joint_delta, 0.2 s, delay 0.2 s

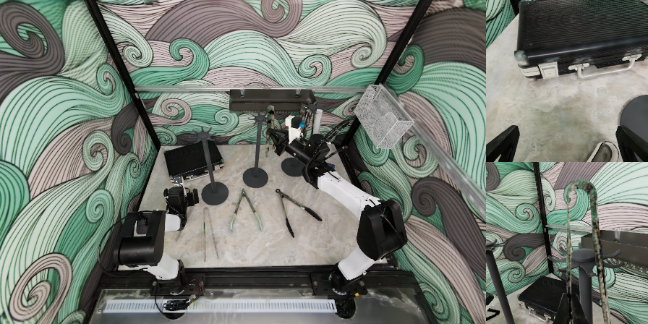R joints 21 96 73 33 -29 10, 448 -46 386, 63 76 16, 77 -63 -9, 3. L joints 3 90 23 35 -7 -4, 377 343 64, 85 16 -51, 18 -98 -1, 94. Camera -130 60 887, 65 0 -76, 0 -100 0

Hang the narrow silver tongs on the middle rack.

R508544475544518494497
